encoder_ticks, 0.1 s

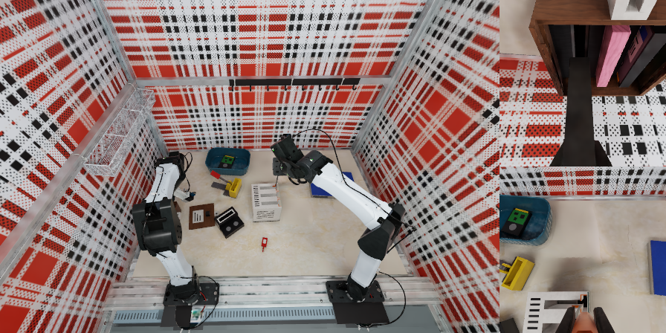R joints 42 103 110 -58 27 31, 392 -48 288, 72 7 -69, 6 -100 -4, 14. L joints 10 102 87 -72 -38 94, 317 458 161, -6 60 -80, -99 -10 -1, 15. Camera -138 87 896, 65 -1 -76, -1 -100 0
2531,3224,3304,1391,2351,2399,14,2156,3211,3039,1227,1619,3115,15

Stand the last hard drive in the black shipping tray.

2531,3224,3304,1391,2351,2399,0,2156,3211,3039,1227,1619,3115,0
